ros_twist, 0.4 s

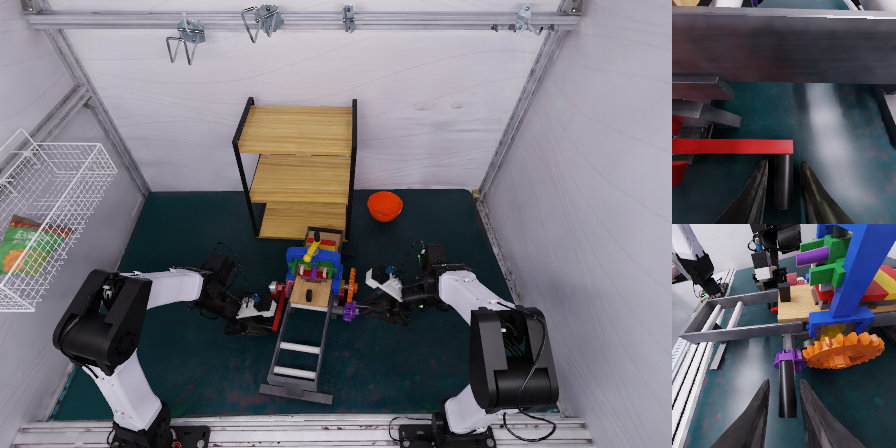R 261 -148 112, 5 86 -51, 97 -15 -17, 32. L 258 111 21, -12 -72 -69, -99 16 1, 34. Camera -139 -67 873, 66 0 -75, -1 -100 0

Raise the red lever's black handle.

right_twist: {linear: {x: 0.000, y: 0.001, z: 0.000}, angular: {x: 0.00, y: 0.01, z: 0.01}}
right_gripper: {position: 0.034}
left_twist: {linear: {x: 0.000, y: 0.000, z: 0.000}, angular: {x: 0.00, y: 0.00, z: 0.00}}
left_gripper: {position: 0.027}
